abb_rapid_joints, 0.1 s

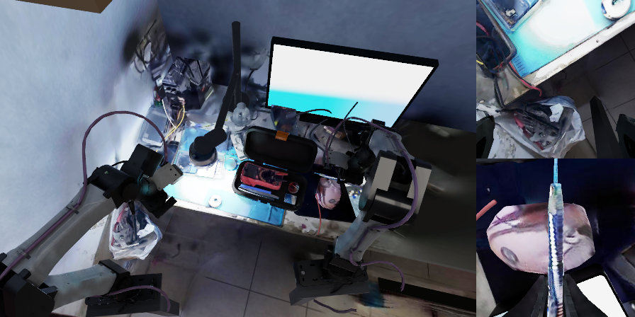R joints -24 101 67 -61 -12 -90, 277 -397 87, 3 22 -98, 90 -42 -7, 10. L joints -33 70 59 -59 -6 21, 231 181 185, 34 -10 -93, -75 -62 -21, 89. Camera -136 -35 937, 53 -3 -85, -8 -100 -2
T_ROB_R: MoveAbsJ [-24.5,100.6,67.0,-60.5,-12.1,-89.5], vmax, fine, tool0;
T_ROB_R: g_MoveTo 10.5;
T_ROB_L: MoveAbsJ [-32.6,69.7,58.9,-59.0,-5.6,20.7], vmax, fine, tool0;
T_ROB_L: g_MoveTo 89.3;

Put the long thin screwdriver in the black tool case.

T_ROB_R: MoveAbsJ [-13.7,89.9,59.2,-58.1,-12.5,-81.6], vmax, fine, tool0;
T_ROB_R: g_MoveTo 0.0;
T_ROB_L: MoveAbsJ [-25.0,66.2,62.8,-62.5,-5.3,4.4], vmax, fine, tool0;
T_ROB_L: g_MoveTo 89.6;
